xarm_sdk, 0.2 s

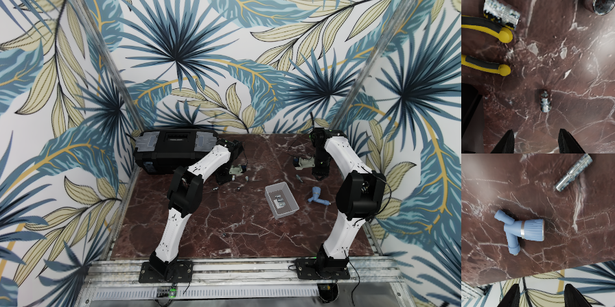R 355 -357 142, -9 -25 -96, 94 -35 0, 38. L 373 103 78, 1 21 -98, -97 -23 -6, 39. Camera -91 64 896, 61 -2 -79, -2 -100 1
right.set_servo_cartesian([355.0, -357.4, 141.8, -179.8, 15.2, 69.8])
right.set_gripper_position(353)
left.set_servo_cartesian([372.9, 103.3, 77.6, -176.7, 11.5, -75.8])
left.set_gripper_position(369)

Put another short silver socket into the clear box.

right.set_servo_cartesian([354.9, -357.5, 141.7, -179.8, 15.2, 69.9])
right.set_gripper_position(356)
left.set_servo_cartesian([364.7, 112.4, 54.9, -180.1, 14.6, -76.5])
left.set_gripper_position(375)
